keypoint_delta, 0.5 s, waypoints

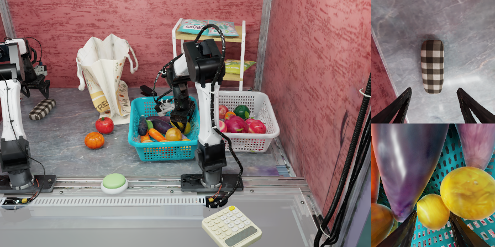R -1 715 1167, 11 99 11, 33 -14 93, 62. L -636 667 1336, 4 98 22, 99 -1 -16, 84. Camera 761, 0 52 86, 100 0 0

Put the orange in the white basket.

R498428494479499499513500493 L500500500500500500500499500
